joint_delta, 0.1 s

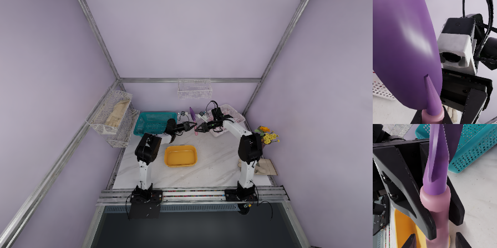R joints 16 116 98 -45 -58 -16, 402 -36 192, -1 88 -47, 74 -32 -60, 42. L joints -23 120 70 54 54 -47, 433 -18 218, 24 -97 5, -72 -14 69, 19. Camera -127 54 891, 64 -1 -77, -1 -100 0

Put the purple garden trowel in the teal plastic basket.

R473499526430489452501 L500500500500500501491
